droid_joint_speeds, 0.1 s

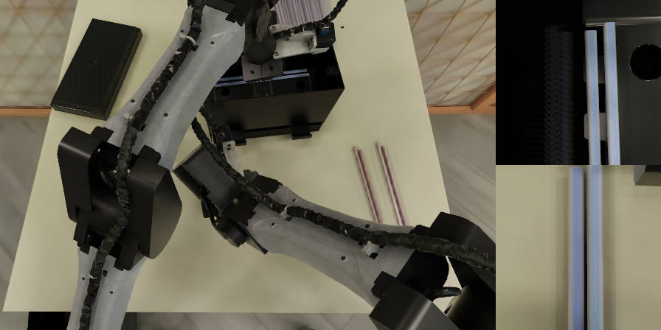R joints 47 110 62 -17 18 34, 321 37 14, 50 8 -86, 16 -99 0, 12. L joints -25 140 138 -59 10 60, 515 -48 129, 35 -36 -87, -94 -9 -34, 22. Camera 111 28 641, 37 -5 -93, -3 -100 4

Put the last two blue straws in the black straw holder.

[0.00, 0.00, 0.00, 0.00, 0.00, 0.00, 0.89, 0.00, 0.01, -0.02, 0.02, 0.00, 0.00, 0.76]
